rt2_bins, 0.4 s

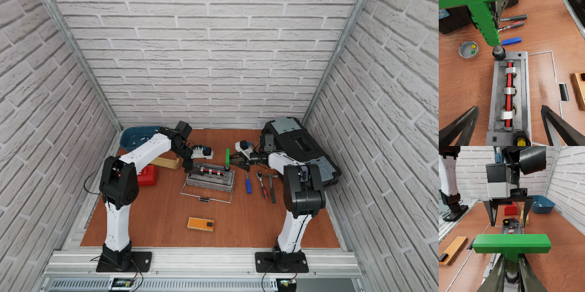R 377 -107 177, 6 98 -19, 100 -6 0, 19. L 372 12 141, -8 -64 -77, -98 20 -6, 82. Camera -123 -59 886, 64 0 -77, 0 -100 1

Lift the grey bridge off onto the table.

0 127 129 129 128 126 114 255 128 128 128 128 128 128 14
